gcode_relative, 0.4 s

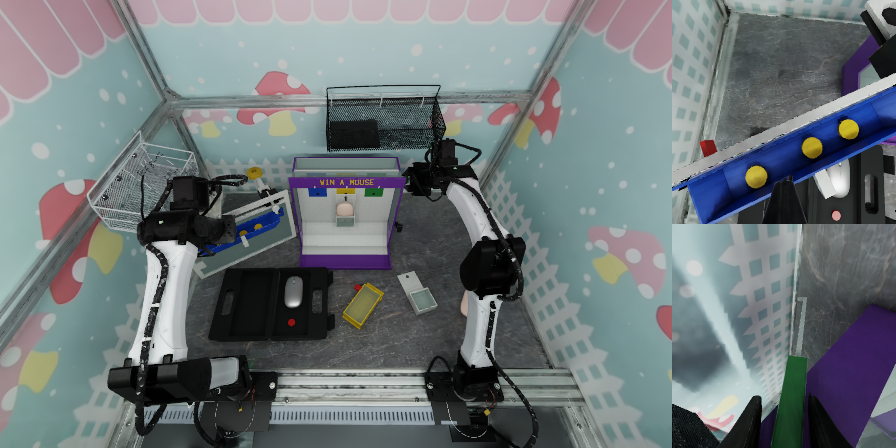R 570 -192 237, 65 37 -66, -71 0 -70, 30. L 310 331 301, 57 5 -82, 10 -100 0, 0. Camera -126 37 881, 62 1 -78, 0 -100 -1

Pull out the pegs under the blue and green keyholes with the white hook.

T1 G91 G1 X-14.3 Y1.6 Z13.1 A0.0 B0.0 C0.0 S28.9
T2 G91 G1 X0.0 Y0.0 Z0.0 A0.0 B0.0 C0.0 S0.5
